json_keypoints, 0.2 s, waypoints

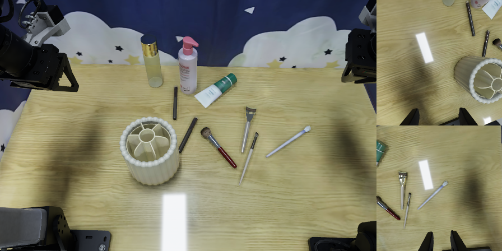R 276 -257 246, 28 0 -96, -14 -99 -4, 21. L 256 290 231, 24 -27 -93, -24 -95 21, 47. Camera -73 36 616, 53 2 -85, 3 -100 -1
{"right": {"points": [242.5, -257.3, 361.2, 278.9, -236.5, 246.9, 273.0, -277.5, 245.1]}, "left": {"points": [226.6, 322.3, 343.1, 247.6, 258.7, 238.1, 263.9, 321.9, 224.3]}}

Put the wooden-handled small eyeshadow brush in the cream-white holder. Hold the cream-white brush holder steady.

{"right": {"points": [252.0, -227.2, 338.4, 282.3, -210.2, 221.7, 272.0, -250.3, 220.5]}, "left": {"points": [235.6, 308.7, 321.5, 242.3, 233.7, 222.4, 265.9, 292.1, 201.9]}}
